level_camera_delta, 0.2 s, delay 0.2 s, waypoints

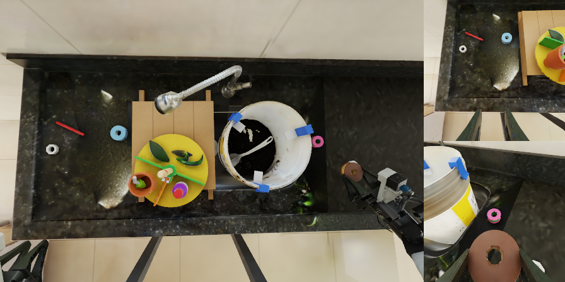R 465 584 -46, -38 51 78, 91 3 42, 57. L -319 430 -174, -2 82 57, 100 1 1, 30. Camera 692, 6 99 8, 100 -6 0

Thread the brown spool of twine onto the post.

R444470494503489499459 L500501499501500500499
